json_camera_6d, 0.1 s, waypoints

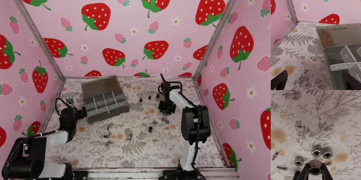R 197 157 932, 0 63 78, 94 26 -20, 24. L -389 119 917, -21 -45 87, 98 -15 15, 95. Camera 892, 0 -63 -78
{"right": {"position": [0.197, 0.157, 0.932], "rotation": [0.328, -0.734, 0.594, 0.945, 0.257, -0.204], "gripper": 0.024}, "left": {"position": [-0.389, 0.119, 0.917], "rotation": [-0.066, -0.881, -0.468, 0.976, -0.155, 0.152], "gripper": 0.095}}

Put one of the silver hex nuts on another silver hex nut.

{"right": {"position": [0.150, 0.159, 0.906], "rotation": [-0.055, -0.798, 0.601, 0.998, -0.039, 0.040], "gripper": 0.014}, "left": {"position": [-0.389, 0.118, 0.917], "rotation": [-0.065, -0.881, -0.469, 0.976, -0.153, 0.153], "gripper": 0.095}}
